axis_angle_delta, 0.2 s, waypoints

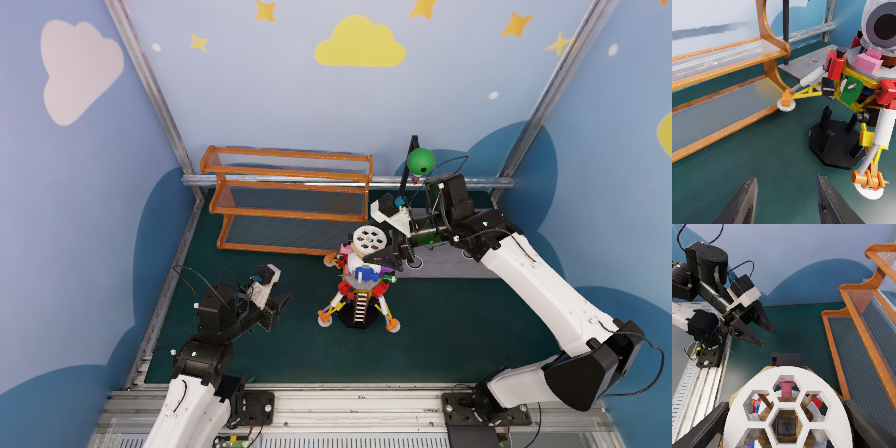R 256 -8 348, 7 90 -43, 100 -7 1, 78. L 221 187 199, 73 -59 -34, -63 -78 0, 44. Camera -138 74 882, 64 -2 -77, 0 -100 2

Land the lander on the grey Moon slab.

right position: 1.3 0.3 0.7; rotation: -0.76 -0.17 -0.62 1.8; gripper: 6.2
left position: 0.0 0.0 0.0; rotation: -0.83 -0.42 -0.36 0.2; gripper: 4.4
